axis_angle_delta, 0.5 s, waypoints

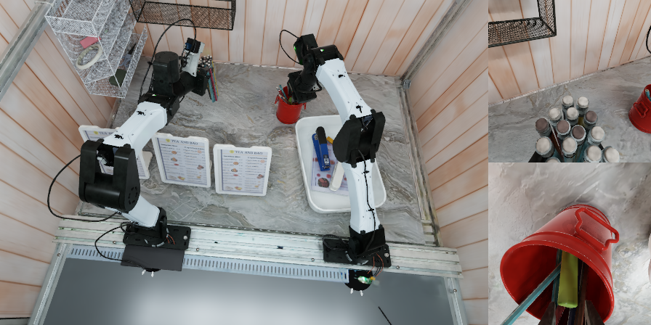R 487 -93 128, 23 18 -96, -87 -40 -28, 24. L 459 196 259, 85 -41 -33, -43 -90 1, 31. Camera -188 38 921, 46 2 -89, 8 -100 2

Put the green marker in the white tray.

right position: 0.6 0.3 -1.9; rotation: 0.21 0.90 -0.39 1.1; gripper: 2.3
left position: 0.0 -0.1 0.0; rotation: 0.92 -0.39 0.06 0.3; gripper: 0.0
